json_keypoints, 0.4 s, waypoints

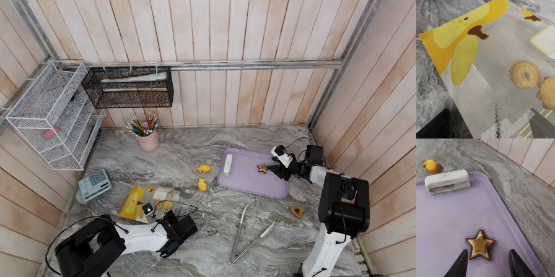R 470 -302 68, 57 65 -50, 79 -61 10, 47. L 247 193 15, 61 47 -64, 60 -80 -1, 93. Camera -61 -26 894, 64 0 -77, -2 -100 -2
{"right": {"points": [402.4, -380.1, 128.2, 443.9, -281.3, 64.6, 496.9, -322.1, 71.3]}, "left": {"points": [174.1, 136.4, 92.1, 281.2, 147.4, 14.6, 213.2, 237.9, 16.1]}}

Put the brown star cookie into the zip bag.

{"right": {"points": [407.2, -376.1, 83.3, 442.8, -276.4, 17.7, 495.7, -317.5, 18.0]}, "left": {"points": [170.7, 138.0, 86.8, 273.0, 148.3, 2.9, 205.9, 239.3, 8.6]}}
